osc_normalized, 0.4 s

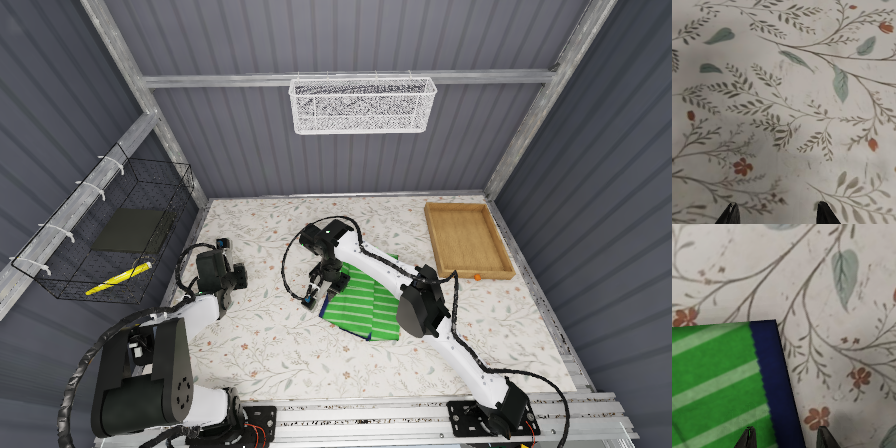R 302 85 37, -21 14 -97, 54 84 0, 31. L 381 364 64, 75 10 -65, 12 -99 -1, 40. Camera -54 60 794, 64 -1 -77, -2 -100 -1

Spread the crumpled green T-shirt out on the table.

[-0.123, 0.036, -0.009, 0.002, -0.012, 0.280, 0.34, 0.000, 0.000, 0.000, 0.000, 0.000, 0.000, 0.14]
